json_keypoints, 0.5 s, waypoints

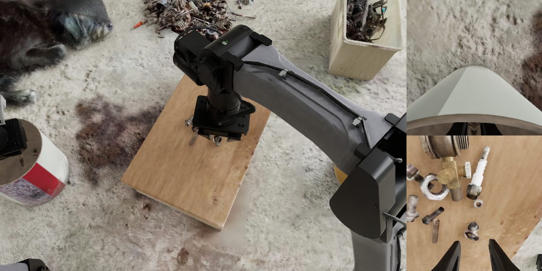R 298 -32 150, 1 2 -100, -16 -99 -2, 35. L 295 420 99, 27 10 -96, 33 -94 0, 15. Camera 2 -3 723, 46 1 -89, 0 -100 -1
{"right": {"points": [296.8, -34.1, 269.7, 302.9, -4.6, 150.2, 294.0, -59.4, 149.2]}, "left": {"points": [262.8, 408.9, 213.5, 301.3, 403.7, 98.5, 289.4, 437.1, 98.5]}}

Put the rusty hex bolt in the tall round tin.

{"right": {"points": [300.0, -31.0, 257.8, 304.1, -3.2, 137.8, 295.2, -58.3, 137.7]}, "left": {"points": [266.0, 409.7, 193.8, 302.0, 406.3, 78.4, 291.9, 435.0, 78.4]}}
